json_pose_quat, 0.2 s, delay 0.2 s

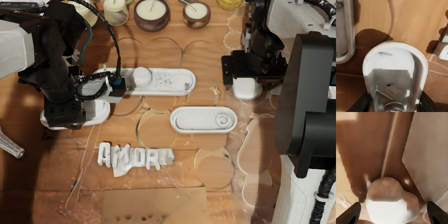R 429 -244 16, 1 0 -100, 1 -100 0, 93. L 338 132 54, 2 0 -100, -98 -18 -2, 62. Camera 43 -66 625, 46 1 -89, 1 -100 0
{"right": {"position": [0.429, -0.244, 0.016], "rotation": [0.002, -1.000, -0.005, -0.004], "gripper": 0.093}, "left": {"position": [0.338, 0.132, 0.054], "rotation": [0.007, -0.769, 0.639, -0.010], "gripper": 0.062}}

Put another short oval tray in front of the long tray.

{"right": {"rotation": [0.002, -1.000, -0.006, -0.004], "gripper": 0.094}, "left": {"position": [0.345, 0.135, 0.031], "rotation": [0.018, -0.707, 0.707, -0.004], "gripper": 0.045}}
